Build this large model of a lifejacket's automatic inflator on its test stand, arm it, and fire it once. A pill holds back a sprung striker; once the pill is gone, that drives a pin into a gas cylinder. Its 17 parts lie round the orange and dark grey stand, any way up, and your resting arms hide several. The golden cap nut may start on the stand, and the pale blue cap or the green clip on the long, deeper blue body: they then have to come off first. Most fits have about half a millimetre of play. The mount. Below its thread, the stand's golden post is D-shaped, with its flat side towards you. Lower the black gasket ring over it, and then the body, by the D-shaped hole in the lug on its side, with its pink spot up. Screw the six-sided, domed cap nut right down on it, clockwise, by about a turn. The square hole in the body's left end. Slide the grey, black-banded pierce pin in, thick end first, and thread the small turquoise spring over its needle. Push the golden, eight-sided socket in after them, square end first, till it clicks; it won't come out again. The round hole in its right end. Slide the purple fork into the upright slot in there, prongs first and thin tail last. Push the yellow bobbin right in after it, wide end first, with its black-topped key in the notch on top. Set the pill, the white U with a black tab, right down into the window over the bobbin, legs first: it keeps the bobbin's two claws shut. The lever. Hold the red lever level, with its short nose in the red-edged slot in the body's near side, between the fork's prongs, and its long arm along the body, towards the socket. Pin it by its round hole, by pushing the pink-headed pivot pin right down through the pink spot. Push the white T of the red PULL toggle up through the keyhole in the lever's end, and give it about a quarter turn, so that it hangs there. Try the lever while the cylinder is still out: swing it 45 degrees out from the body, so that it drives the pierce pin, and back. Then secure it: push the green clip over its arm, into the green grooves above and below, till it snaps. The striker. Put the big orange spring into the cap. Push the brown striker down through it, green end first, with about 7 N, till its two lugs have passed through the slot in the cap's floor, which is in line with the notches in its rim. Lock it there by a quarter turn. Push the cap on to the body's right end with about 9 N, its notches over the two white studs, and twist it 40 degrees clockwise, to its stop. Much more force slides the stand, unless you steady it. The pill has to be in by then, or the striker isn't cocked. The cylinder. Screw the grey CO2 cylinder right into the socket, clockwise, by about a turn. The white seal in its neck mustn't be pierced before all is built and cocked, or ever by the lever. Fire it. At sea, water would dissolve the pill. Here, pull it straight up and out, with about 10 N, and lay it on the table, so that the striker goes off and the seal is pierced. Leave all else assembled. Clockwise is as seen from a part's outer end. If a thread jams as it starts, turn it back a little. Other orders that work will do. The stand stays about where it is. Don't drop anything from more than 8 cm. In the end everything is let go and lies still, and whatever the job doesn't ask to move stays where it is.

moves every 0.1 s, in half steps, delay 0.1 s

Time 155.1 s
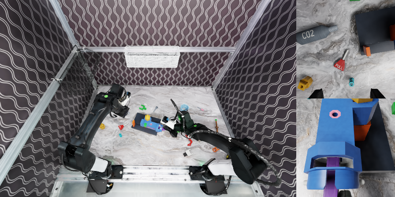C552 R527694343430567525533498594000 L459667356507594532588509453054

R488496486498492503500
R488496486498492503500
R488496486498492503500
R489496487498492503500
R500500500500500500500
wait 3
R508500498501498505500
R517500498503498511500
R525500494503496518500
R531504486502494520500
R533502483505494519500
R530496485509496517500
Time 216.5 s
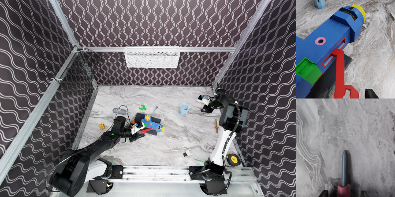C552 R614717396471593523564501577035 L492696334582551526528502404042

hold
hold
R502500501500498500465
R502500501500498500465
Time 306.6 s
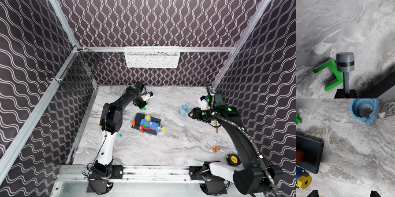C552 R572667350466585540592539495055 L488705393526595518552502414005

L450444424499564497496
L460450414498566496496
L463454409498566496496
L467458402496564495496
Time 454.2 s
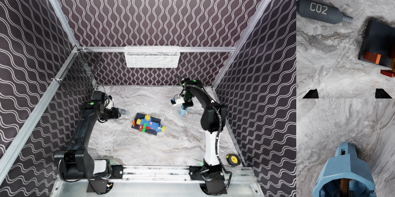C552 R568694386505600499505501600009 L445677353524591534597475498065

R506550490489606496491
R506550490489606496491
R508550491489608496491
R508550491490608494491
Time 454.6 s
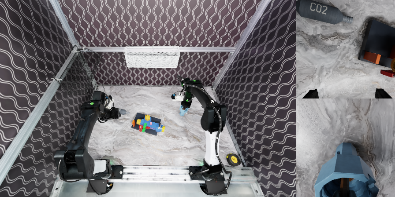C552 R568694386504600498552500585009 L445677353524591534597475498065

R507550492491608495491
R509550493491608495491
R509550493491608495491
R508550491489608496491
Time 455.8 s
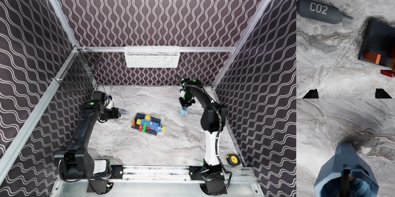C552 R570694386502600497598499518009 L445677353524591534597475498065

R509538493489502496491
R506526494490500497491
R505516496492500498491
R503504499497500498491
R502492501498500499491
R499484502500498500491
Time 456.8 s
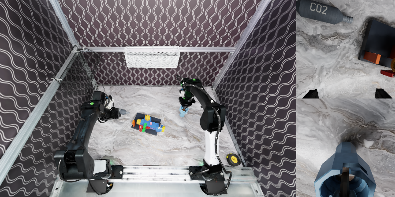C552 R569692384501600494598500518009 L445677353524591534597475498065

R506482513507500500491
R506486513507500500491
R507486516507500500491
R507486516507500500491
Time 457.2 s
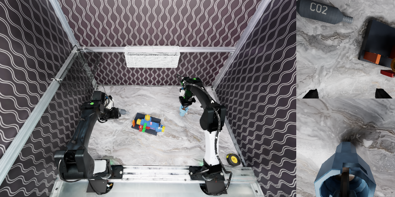C552 R569690384501600494598500518009 L445677353524591534597475498065

R505486515507500500491
R506490513507500500491
R507496509
R507498504
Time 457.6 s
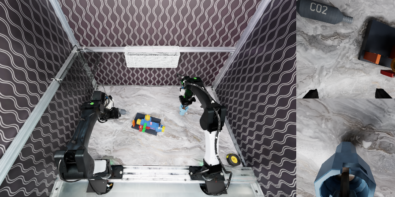C552 R569689385501600496598500518009 L445677353524591534597475498065

R503498502
R502498504
hold
hold
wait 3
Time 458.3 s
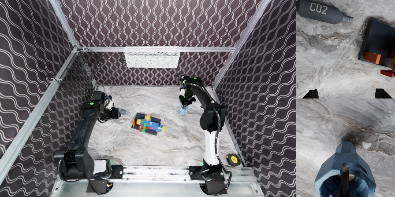C552 R569689385501600497598500519009 L445677353524591534597475498065

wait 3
R490492494507506504491 L526482504496500495500
R480486491514508508491 L549464508493498489500
R476480490515510511491 L554456511494498487500
R468462495524514514491 L565456508490496482505
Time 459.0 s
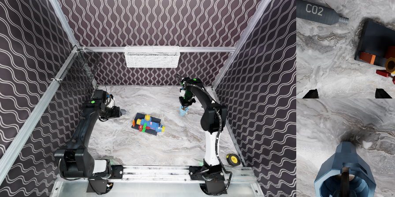C552 R569691383501600497599500517009 L450673355527590533596473497065

R454454499531516518491 L571462505484492479505
R446458494532516521491 L580464505479492476500
R440458495534516525491 L585464506480492474500
R441458502536518526491 L586464504478490473500
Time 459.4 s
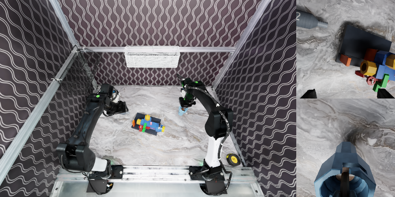C552 R565686380496599509599503511009 L461667358534589529593464500069

R442460503536518526491 L587464502478490473500
R440458507538518527491 L588464505479490472505
R439456508539518528491 L589466506478490471505
R441454509538520529491 L588468505477490472500
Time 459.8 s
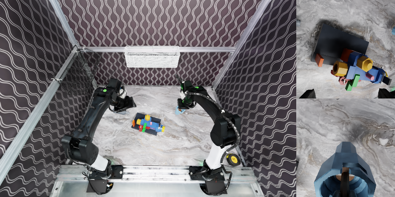C552 R559683376489597523599510505009 L475661360544586524588453506073

R440450511538520529491 L591468507477490472500
R441448514540520530491 L592470505477492472500
R441448514541520529491 L591470507478492473500
R441446514541520529491 L591472507478492471506
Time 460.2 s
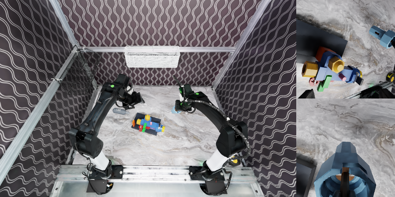C552 R553680372482592536598519500009 L489657363554582519582444512073

R443444515544520528491 L593472508478492471506
R446442517544520528491 L593472511479492472500
R443436515546524532491 L596478515482492471500
R436426514551526535491 L597486517483492469500
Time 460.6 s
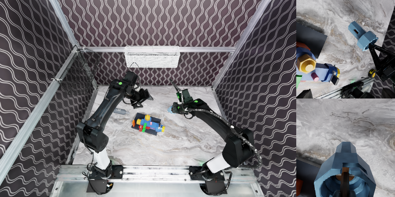C552 R547677369479585549596527496009 L502654364562577514574436521079

R430420512557528538491 L569490513488494477500
R428414511559530542491 L541490513493496484500
R432410513560532544491 L522484510497498489500
R435406515561534545491 L515482506501500491500
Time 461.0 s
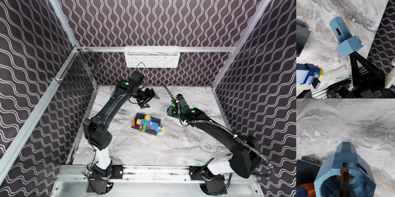C552 R538674364476574563593536494009 L509655365567574511569433527079

R441404514560534544491 L513488505501500491500
R447402515557534545491 L511492504500500493500
R462408517550530541491 L510496503
R471412518544528540491 L506498501
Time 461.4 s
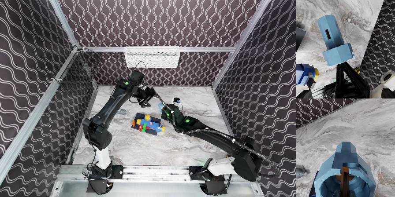C552 R528669361476555580588547494009 L510653366569571512567431527079

R476420516539524537491 L504500500
R477426512536520533491
R479436508531516530491
R479442508528516528491
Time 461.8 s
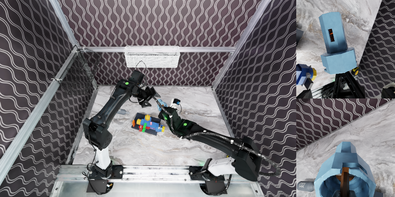C552 R526665361478544587584554494009 L511653366570571512566430527079

R480446507526514527491
R478450506526514527491
R476456505523512525491
R482464508520510521491
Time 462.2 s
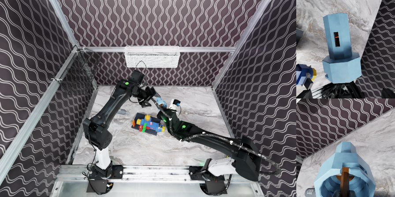C552 R524661360479536591581559495009 L511653366570571512566430527079

R486468508517508519491
R490470508513508517491
R489472507511506516491
R487474506511506516491
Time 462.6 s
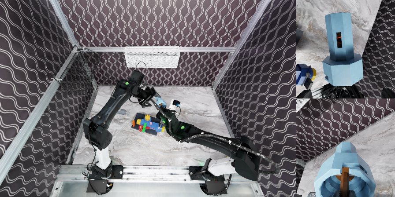C552 R524661361480534592580560495009 L511653366570571511566430527079

R487474506511504516491
R487476506510504515491
R491476507508502514491
R494482506506502510491
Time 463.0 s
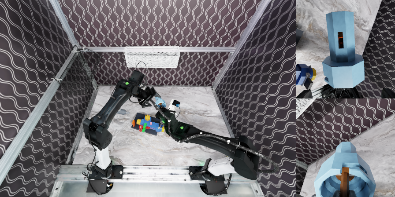C552 R523659361481530593578563496009 L511653366570571511566430527079

R496486502505500508491
R496492502
R497496501
hold
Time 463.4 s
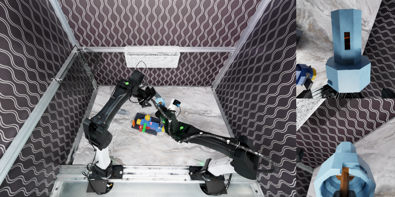C552 R522657362480527594575566497009 L511653366570571511566430527079

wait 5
L515514506
L526524511
L530526513499502502500
L526528515
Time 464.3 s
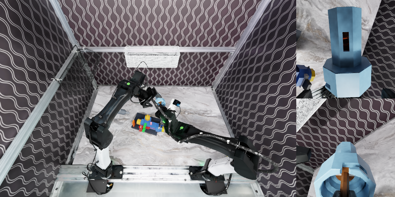C552 R522657362480527594575566497009 L514655366570571509567430526079

L520522517
L518510517
L517506515
L513508513
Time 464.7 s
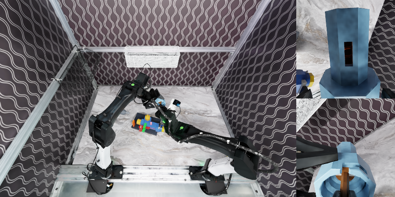C552 R522657362480527594575566497009 L517658367570571509568431526079

L512512512
L510514511
L510516511
L510516511
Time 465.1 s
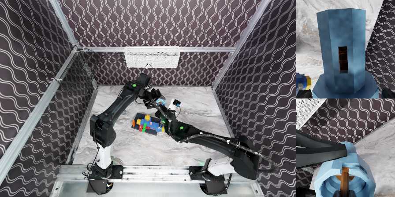C552 R522657362480527594575566497009 L519659367570571509567431526079

L508512510
L504508509
L502506508
L499504509
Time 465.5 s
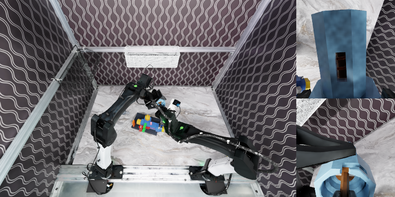C552 R522658362480527594575566497009 L520661368570571509567431526079

L499504506
L499506506
L499504506
L500504504
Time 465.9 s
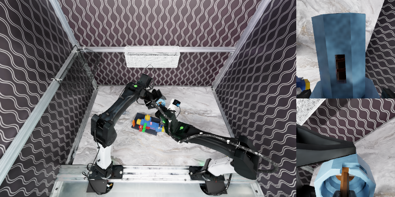C552 R522658361480528594575566497009 L520661368569571510567431526079

hold
hold
hold
hold
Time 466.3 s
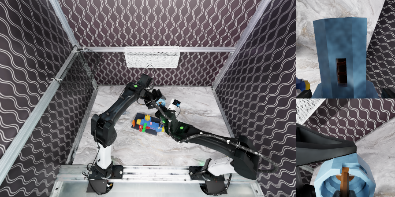C552 R522658361480528594575566497009 L520661369569571510567431526079

hold
L500500500500500500460
L500500500500500500460
L500498500500500500460
L500498500500500500460
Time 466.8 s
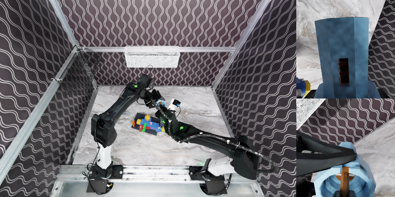C552 R522658362480528594575566497009 L520661369569572510567431527062

L500498500500500500460
hold
R500500500500500500520
R500500500500500500520
R504494477500500500516
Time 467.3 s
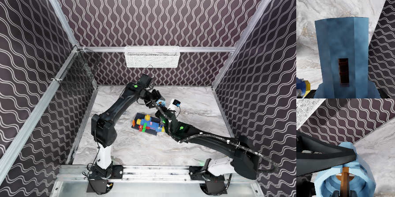C552 R522658362480528594575566497027 L520662369569572510568432527062

R509488452 L501492498
R516482433 L499488497
R530480425 L501488498
R563498456491506488500 L501488498
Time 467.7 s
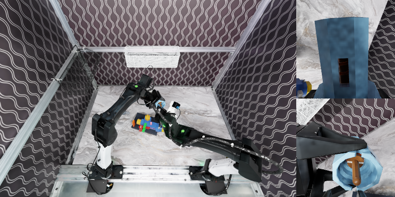C552 R520653353475525594574567501027 L520663369568572510568432528062

R590522485482506475500 L501488498
R585536501481506473500 L501488498
R586546504478502466500 L501488498
R584554499474494461500 L501488498
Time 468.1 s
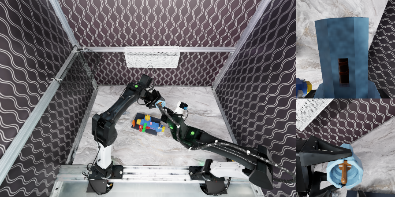C552 R531652351480531593578563496027 L520663369568572510568432528062

R583552498472492460500 L501490498
R588548496472490460500 L500490500
R586548492471488458500 L501490498
R578548493472488460500 L501492498
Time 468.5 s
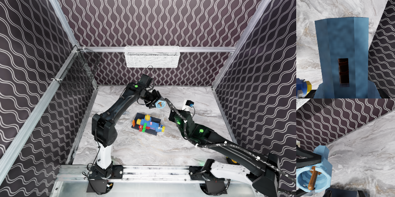C552 R542654353484541590586551492027 L520662369568572510568432528062

R581546492470486459500 L500494500512506503490
R582544490469486461500 L500494500523512509490
R578536490472486465500 L498494499528514512490
R578526490474486466500 L497494501533516515490
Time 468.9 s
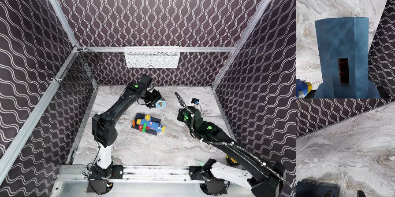C552 R558661355491556582594531488027 L521663369567573511570432522062

R577520492474484466500 L494492503538516515490
R571514493476486470500 L492492505538516515490
R572516491476484470500 L492494505541518517490
R575520491475484467500 L491500507545520522490
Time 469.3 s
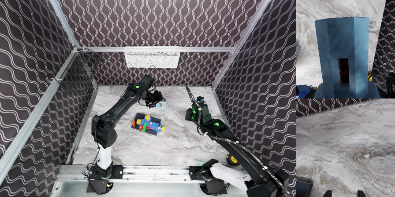C552 R570663356498566575598516490027 L521661368564575516575435506062

R557516490478486473500 L493506508537516517490
R529510489484488484500 L492506509540516519490
R504506489489490491500 L492506514544518519490
R501504491492494498500 L492502514551520523490
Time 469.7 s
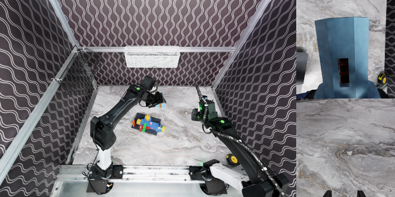C552 R577664356502570571600505492027 L520662368560577521580441492062

R500502493494496499500 L495498516556522523490
R501500494 L494494518558522524490
R501500494 L495494520559522523490
R502500497 L494494522559522523490
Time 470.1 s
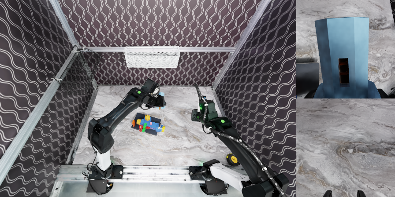C552 R576664355501572570600504495027 L520663367555578530583453471062

L496494523559522523490
L496490523560522524490
L497488524561522522490
L496484526561522522490
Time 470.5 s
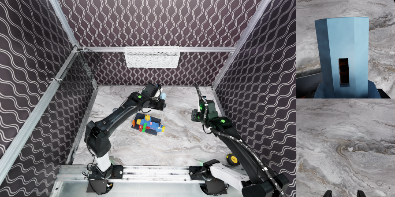C552 R576664355501573569600504496027 L519664367551576541582473449062

L498482527561522522490
R489486503493500512500 L498480527562520520490
R478474506486498524500 L499482525561520519490
R467468509478496533506 L497480524559520518490
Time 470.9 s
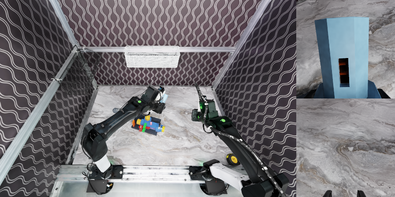C552 R576663355499574568600505496027 L519664367549571550577492436062

R460478502472494539506 L500476528557518517490
R455494494466492543506 L501474526557516517490
R453502489464492546500 L500472523556516515490
R452500488464492546500 L500474521555516514490
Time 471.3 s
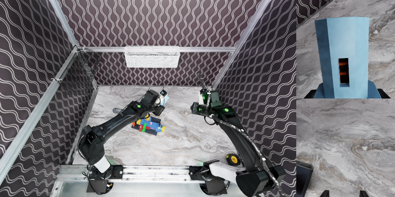C552 R572657360483579558597525495033 L519665367549564558567515427062

R449496488464492546500 L498472522555516514490
R446494489463490548506 L501470522553514513490
R446494489463490548506 L504468521553514513490
R445496486463490548505 L502468520551514512490
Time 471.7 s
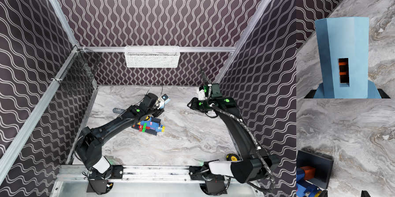C552 R566655362464581546590544493038 L519665368551558564557534425062

R445496484463490548500 L501468519551514512490
R445494484462490549505 L498468520551512512490
R446492485462490549500 L498466520551512509490
R445490486462490549505 L498466520551512509490
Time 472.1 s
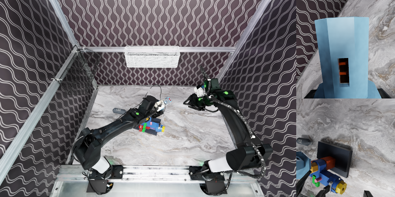C552 R561655363448578534580558488041 L519665368553552567547549426062

R445490486463490550500 L496464519551512509490
R445488486462490552505 L496464519551512509490
R448486486461490551500 L497462517551512509490
R447484487461490551500 L499462513550514506490
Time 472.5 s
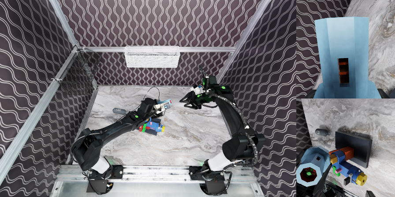C552 R554654365429568519565573479046 L520665369556544571533566433062

R447484487461490551500 L497462512550514506490
R445484484461490551505 L496462511550514506490
R446484485461490551505 L496460511550514506490
R458484485470492540500 L497460512541510501490
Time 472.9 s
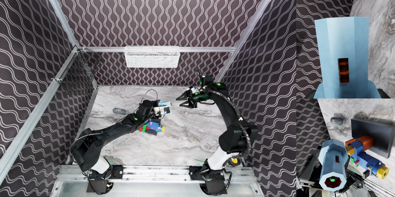C552 R548654366416554508549581470049 L520665369560536572522578442062

R460484486472492539500 L496460511532504498490
R463482488473492538500 L496462511523500493490
R464486490473492538500 L494468510518498492490
R473492491478494529500 L492472509514498492490
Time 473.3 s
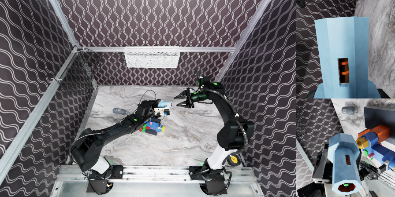C552 R544654366409542502538584462049 L520663369562532572518583448062

R473494491479494527506 L492476509514496492490
R472496488480494526506 L493476508511496493490
R471504490479492527500 L497478505510498492490
R468512491477492528500 L499480506507498492490
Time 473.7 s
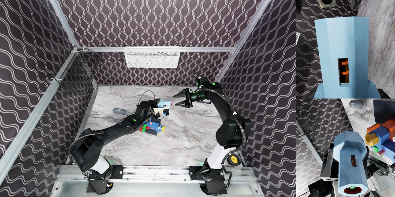C552 R542652367406534500531586459054 L520662370562529573519585450062

R474514489477492524500 L498486503505498496490
R479510488480494518500 L499494502
R483504485485494514500
R486504485487494511500
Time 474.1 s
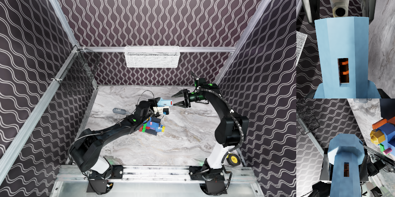C552 R540654368404528497526586455054 L520660370562525574522585453062

R487506483487494511500 L500504500
R487506483488496509500 L500504500
R489506484489496507500
R493504489492498505500
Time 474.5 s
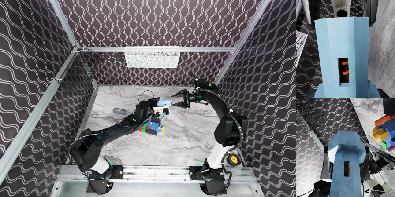C552 R539655366403525495524584452054 L519660370562525574522586453062

R498496496 L500504500
hold
hold
L501504498
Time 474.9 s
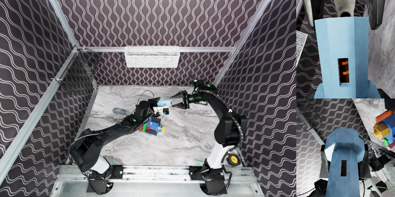C552 R538655366403523494523584451054 L519660370562525574522586453062

hold
hold
hold
hold
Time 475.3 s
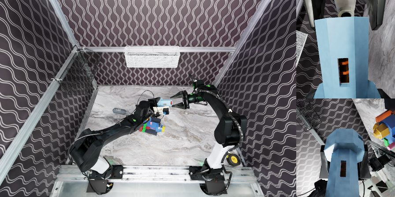C552 R538655366403523494523584451054 L519660370562525574522586453062

hold
R494500499
R485502498
R476502497
R472494497
